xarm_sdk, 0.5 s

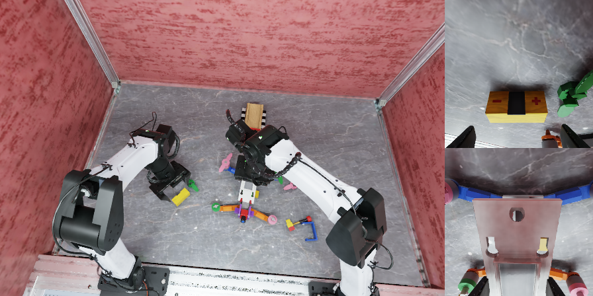R 303 -17 109, 3 2 -100, -14 -99 -2, 48. L 264 216 51, -23 -26 -94, 77 -64 -1, 75. Camera 25 54 827, 47 3 -88, 8 -100 1
right.set_servo_cartesian([303.5, -16.9, 109.1, -178.7, -1.3, -7.8])
right.set_gripper_position(423)
left.set_servo_cartesian([263.5, 216.2, 51.1, -179.4, 20.0, 50.6])
left.set_gripper_position(664)

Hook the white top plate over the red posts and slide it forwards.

right.set_servo_cartesian([302.3, -19.2, 94.0, -180.2, 0.1, -7.9])
right.set_gripper_position(313)
left.set_servo_cartesian([262.6, 216.1, 54.4, -179.8, 19.7, 51.0])
left.set_gripper_position(669)
